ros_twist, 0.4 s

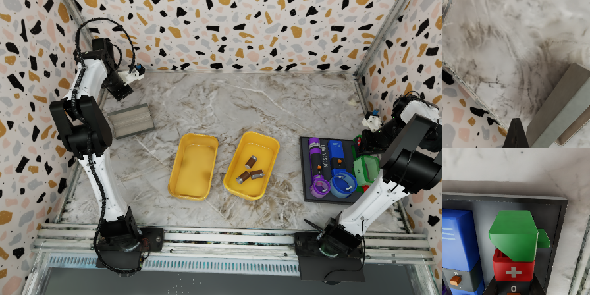R 308 -470 60, 4 14 -99, -4 -99 -14, 27. L 508 407 120, 33 7 -94, -67 -68 -29, 0. Camera -136 0 842, 50 3 -87, 3 -100 -2

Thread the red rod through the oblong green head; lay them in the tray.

right_twist: {linear: {x: 0.003, y: 0.003, z: 0.002}, angular: {x: 0.01, y: 0.01, z: 0.02}}
right_gripper: {position: 0.013}
left_twist: {linear: {x: 0.000, y: 0.000, z: 0.000}, angular: {x: 0.00, y: 0.00, z: -0.02}}
left_gripper: {position: 0.000}
